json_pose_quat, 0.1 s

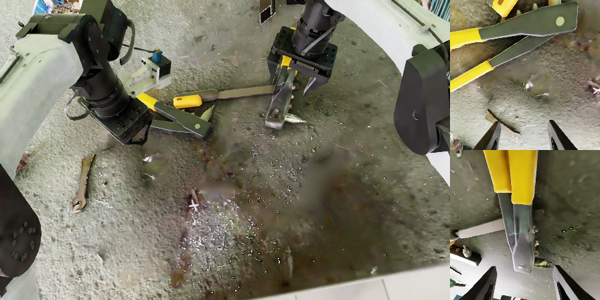R 468 -104 62, -8 34 -94, -47 -84 -27, 62. L 412 187 100, 4 1 -100, -78 -62 -4, 52. Camera 3 -3 718, 48 5 -88, -15 -98 -14
{"right": {"position": [0.468, -0.104, 0.062], "rotation": [0.159, -0.956, 0.232, 0.081], "gripper": 0.062}, "left": {"position": [0.412, 0.187, 0.100], "rotation": [0.013, -0.900, 0.435, -0.018], "gripper": 0.052}}

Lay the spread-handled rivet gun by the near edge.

{"right": {"position": [0.469, -0.104, 0.067], "rotation": [0.163, -0.956, 0.232, 0.075]}, "left": {"position": [0.429, 0.181, 0.100], "rotation": [0.016, -0.833, 0.553, -0.026], "gripper": 0.064}}
